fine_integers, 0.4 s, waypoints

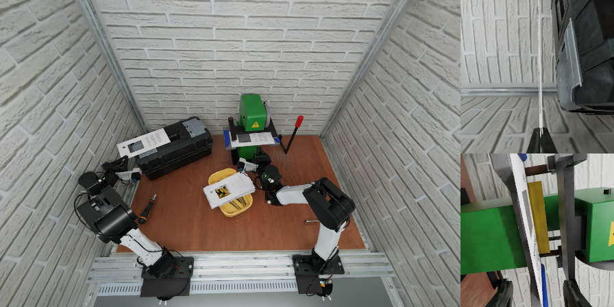R 455 -78 193, 99 15 1, 1 -14 99, 45. L 403 525 214, 97 -25 0, 0 0 -100, 2. Camera -105 83 900, 62 -3 -79, -2 -100 3
45506,-7795,19272,12388,12529,14225,4457,40348,52478,21427,-10733,13937,-13943,207

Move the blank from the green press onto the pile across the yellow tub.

47227,-7289,18693,11584,12861,12981,4564,40348,52477,21426,-10734,13933,-13947,0
